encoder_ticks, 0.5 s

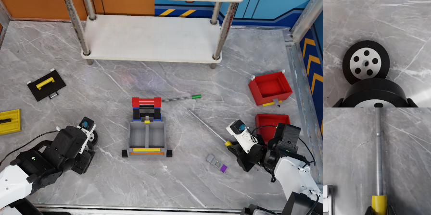R joints -19 72 25 -22 -38 -57, 243 -279 28, 46 49 -74, 71 -70 -2, 16. L joints -37 60 27 -28 -13 -6, 214 190 47, 51 -11 -86, -43 -89 -14, 64. Camera -43 -40 890, 43 -1 -90, 2 -100 2
1829,2872,2330,1801,1613,1398,16,1628,2730,2354,1728,1902,1979,64

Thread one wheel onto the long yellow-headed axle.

1854,2848,2654,1410,1546,1218,1,1644,2714,2524,1689,2094,2054,51
